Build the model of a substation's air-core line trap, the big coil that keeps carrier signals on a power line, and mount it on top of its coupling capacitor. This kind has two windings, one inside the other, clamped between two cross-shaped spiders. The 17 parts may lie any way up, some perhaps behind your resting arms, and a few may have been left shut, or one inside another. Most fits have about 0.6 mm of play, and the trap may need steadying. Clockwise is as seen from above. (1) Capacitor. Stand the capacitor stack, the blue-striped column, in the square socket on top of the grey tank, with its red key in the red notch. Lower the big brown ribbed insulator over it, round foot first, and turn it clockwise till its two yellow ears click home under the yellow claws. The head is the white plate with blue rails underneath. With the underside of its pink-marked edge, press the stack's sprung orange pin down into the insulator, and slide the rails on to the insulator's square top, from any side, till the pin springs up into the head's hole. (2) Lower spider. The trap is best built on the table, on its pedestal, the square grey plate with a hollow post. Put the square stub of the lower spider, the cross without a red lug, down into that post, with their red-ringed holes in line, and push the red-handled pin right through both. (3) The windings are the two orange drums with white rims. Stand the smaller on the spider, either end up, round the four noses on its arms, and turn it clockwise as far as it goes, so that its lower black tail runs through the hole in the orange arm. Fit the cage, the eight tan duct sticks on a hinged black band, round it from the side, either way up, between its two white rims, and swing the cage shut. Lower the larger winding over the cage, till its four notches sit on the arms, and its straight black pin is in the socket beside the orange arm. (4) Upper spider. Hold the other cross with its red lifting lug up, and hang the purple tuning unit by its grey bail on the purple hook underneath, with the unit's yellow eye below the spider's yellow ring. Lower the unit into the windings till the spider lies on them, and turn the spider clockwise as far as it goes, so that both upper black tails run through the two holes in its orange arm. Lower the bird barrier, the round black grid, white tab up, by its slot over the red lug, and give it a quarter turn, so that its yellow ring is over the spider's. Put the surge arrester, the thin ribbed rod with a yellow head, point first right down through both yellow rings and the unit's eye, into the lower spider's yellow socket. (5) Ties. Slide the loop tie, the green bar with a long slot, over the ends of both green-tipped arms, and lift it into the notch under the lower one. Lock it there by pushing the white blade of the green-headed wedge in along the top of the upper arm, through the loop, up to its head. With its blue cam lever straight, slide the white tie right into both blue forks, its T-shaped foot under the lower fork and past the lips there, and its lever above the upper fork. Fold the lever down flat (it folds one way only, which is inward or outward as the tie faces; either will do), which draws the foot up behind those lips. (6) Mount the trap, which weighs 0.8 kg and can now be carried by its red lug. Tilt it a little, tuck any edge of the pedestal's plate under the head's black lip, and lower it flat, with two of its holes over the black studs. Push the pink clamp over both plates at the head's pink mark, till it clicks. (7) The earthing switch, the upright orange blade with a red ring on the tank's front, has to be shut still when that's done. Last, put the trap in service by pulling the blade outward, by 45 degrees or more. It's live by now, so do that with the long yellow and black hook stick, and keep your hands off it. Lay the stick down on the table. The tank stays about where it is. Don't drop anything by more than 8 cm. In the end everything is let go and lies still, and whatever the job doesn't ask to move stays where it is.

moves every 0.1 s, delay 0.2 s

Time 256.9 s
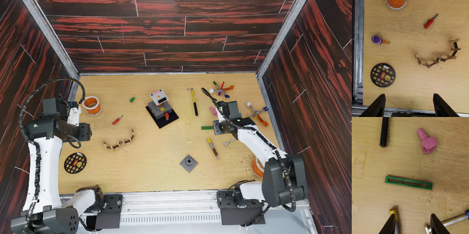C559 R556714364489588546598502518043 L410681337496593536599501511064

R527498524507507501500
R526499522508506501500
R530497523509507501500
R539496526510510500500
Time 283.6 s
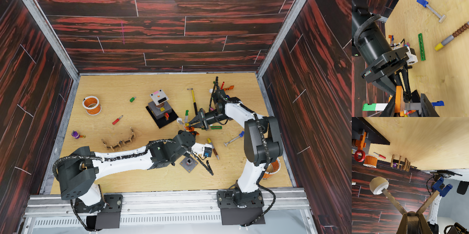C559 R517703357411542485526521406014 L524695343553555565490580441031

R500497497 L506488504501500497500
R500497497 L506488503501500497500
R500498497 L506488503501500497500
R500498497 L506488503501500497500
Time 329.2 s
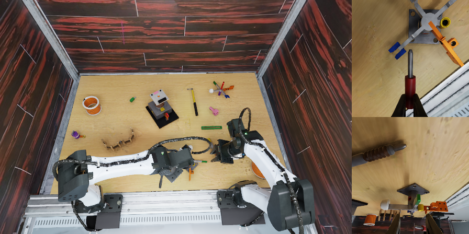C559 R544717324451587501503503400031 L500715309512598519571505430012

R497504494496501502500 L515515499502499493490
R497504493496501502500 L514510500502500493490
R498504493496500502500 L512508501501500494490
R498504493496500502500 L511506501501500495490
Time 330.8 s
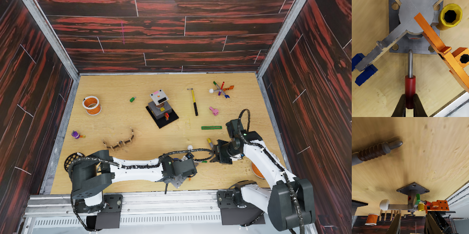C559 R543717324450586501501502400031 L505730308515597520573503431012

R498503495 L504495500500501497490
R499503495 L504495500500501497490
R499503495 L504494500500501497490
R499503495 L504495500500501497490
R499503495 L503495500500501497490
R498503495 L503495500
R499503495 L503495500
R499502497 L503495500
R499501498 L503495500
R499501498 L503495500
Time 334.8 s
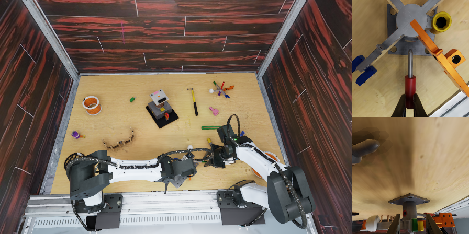C559 R537726322448585497502498400031 L506729308518596520572501431012

R502500503
R502500503
R502500503
R502500503
R502500503
R502500503
R502500503
R501500502
R501500502
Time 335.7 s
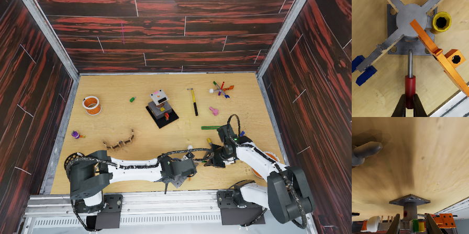C559 R538727322449586498501498400031 L506729308518596520572501431012

hold
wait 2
R500500501501500500469
R500500501501500500469
R500499501501500500488
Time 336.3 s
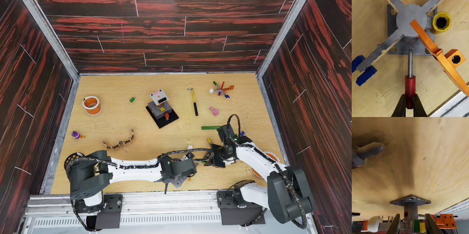C559 R538727323449586498501499400022 L506729308518596520572501431012

R500499501501500500495
R500499501501500500495
R500499501501500500495
hold
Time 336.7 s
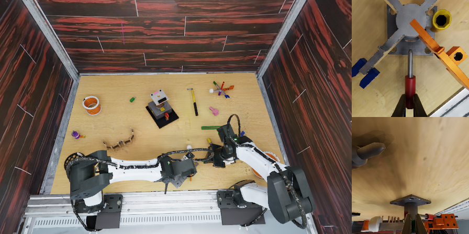C559 R538727323449586499501499400006 L506729308518596520572501431012

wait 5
L502500502
L503500505500500499490
L504500505
L506500505500501498490
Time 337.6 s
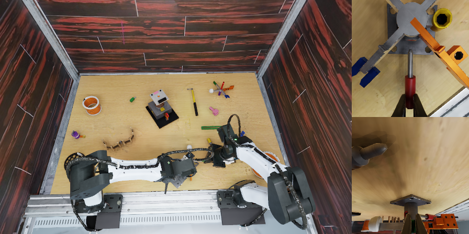C559 R538727323449586499501499400006 L506729308518596520572501431012

L506500502
L505500501
L504501500
L503501499
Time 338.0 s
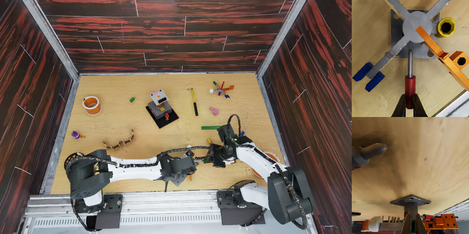C559 R538727323449586499501499400006 L506729310519596521572501431012

L503501499
L503501499
L503501499
L503501499
L503501499
L503501499
L503501500
L502501500
L502501500
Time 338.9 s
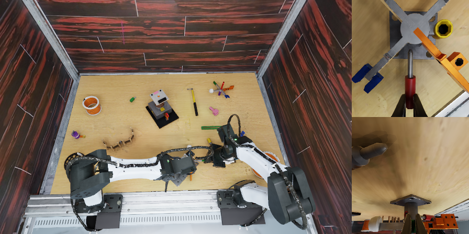C559 R538727323449586499501500400006 L507729310520596520572500430012

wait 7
L502501498
L502500497
L502500496
L502500497
L501501497
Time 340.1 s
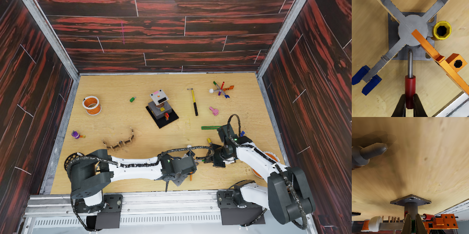C559 R538727323449586499501500400006 L507729310520596520572500430012

L501501498
hold
hold
hold
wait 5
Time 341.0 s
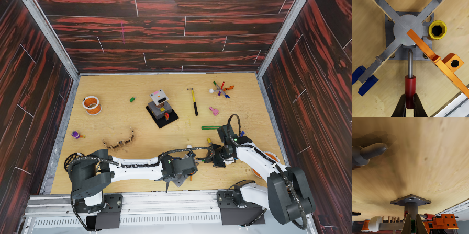C559 R538727323449586499501500400006 L508729309520596520571500430012

hold
L500500501
L501499502
L501499504
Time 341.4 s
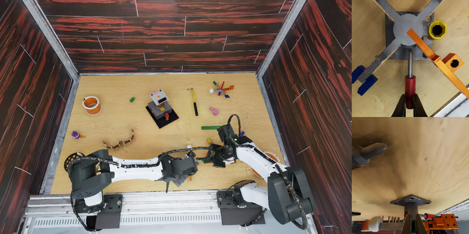C559 R538727323449586499501500400006 L508729309520596520572499430012

L501500505
L500500506
L500500505
L501499505
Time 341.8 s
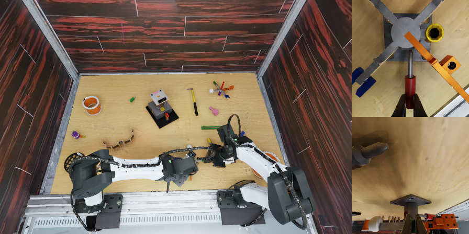C559 R538726323449586499501500400006 L508729310520596520572499430012

L501499506
L502499507
L502498508
L502498508
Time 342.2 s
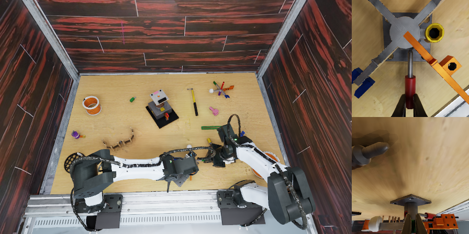C559 R538726323449586500501500400006 L508729310519596520572500430012

L502498507
L503498507
L502498507
L503498507
L502498507
L502498507
L503498507
L502498507
L502498507
L502498507
L502498507
L503498507
L503498506
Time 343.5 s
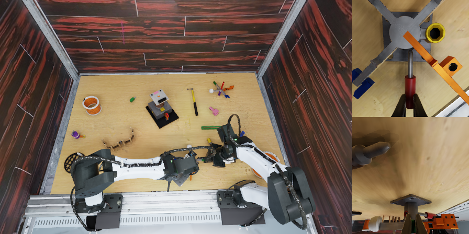C559 R538726323449586500501500400006 L508729310519596519572500431012

L503498506
L503497506
L503497506
L503497506
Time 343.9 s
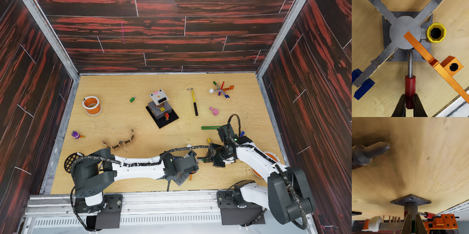C559 R538726323449586500501500400006 L508730310519596518571500430012

L503497505
L503497506
L503497505
L503497505
L503497505
L503497505
L503497505
L502498504
L500498503
L500499500501500500490
L499499497
L498500495500501500490
L497500494
L497500495
L496499496501500500490
L496499496
L496499497502500500490
L496498497
L496498498503500499490
L496498498
L495498498
L496498498
L496498497
L496497497
L496497497
L496497497
L496497497
L496497498
L496497499
L497498498
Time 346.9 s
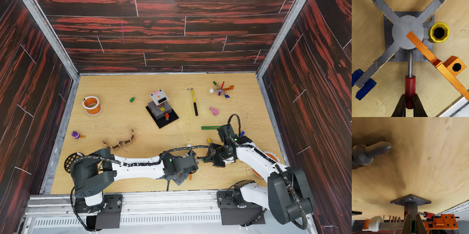C559 R538726323449586500501500400006 L508730311519596520571500430012

R501501502 L495500497
R501501503 L495500497
R501501503 L495500497
R501501503 L495500497
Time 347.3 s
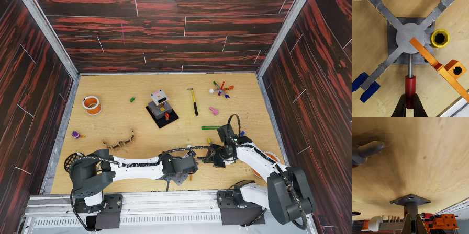C559 R538726323449586499501499400006 L508729311520596521571500430012

R501501503 L495500497
R501501503 L495499498
R500501503 L495500498
R501501503 L496500499
R501501502 L496500499
R501501502 L496500499
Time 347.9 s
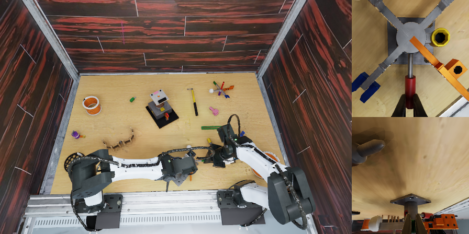C559 R537726323448585499501499400006 L508729311520595521571500430012

R501501502 L496500499
R501501502 L496500499
R501501502 L496500499
R501501502 L496500499
R501501502 L496500499
R502501502 L497500499
R502501502 L497501499
R502501502 L498501499
R502501501 L498501499
R501501501 L499501500
R501501501 L500500502499500501490
R502501501 L500500502
R502501501 L501500502
R502501501 L503500502
R502501501 L504500503498500501490
R502501501 L504500503
R502501501 L504500503
R502501501 L504500503
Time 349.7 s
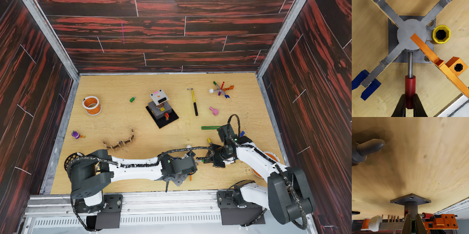C559 R537726323448585499502499400006 L507729310520596521571501430012

R501501501 L504500503
L505501503
L506502502
L506502502
